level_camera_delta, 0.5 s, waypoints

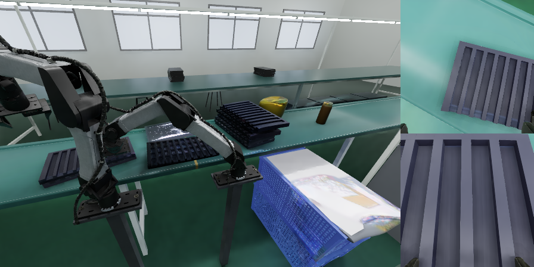R -410 461 630, -38 71 60, 86 3 51, 78. L -599 238 507, -39 83 41, 71 -1 71, 93. Camera 509, 0 50 87, 100 0 0

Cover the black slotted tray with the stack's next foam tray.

R500487500500500501516 L500500500500500500501
